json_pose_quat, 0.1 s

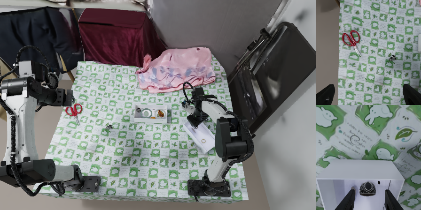R 328 -265 49, 10 -3 -99, 63 -77 8, 42. L 279 355 297, 45 -1 -89, 2 -100 2, 94. Camera -148 -49 932, 55 0 -83, 3 -100 3
{"right": {"position": [0.328, -0.265, 0.049], "rotation": [0.030, 0.940, 0.338, 0.041], "gripper": 0.042}, "left": {"position": [0.279, 0.355, 0.297], "rotation": [0.008, 0.973, 0.010, 0.231], "gripper": 0.094}}

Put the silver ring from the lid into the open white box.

{"right": {"position": [0.317, -0.270, 0.036], "rotation": [0.031, 0.940, 0.339, 0.011], "gripper": 0.041}}
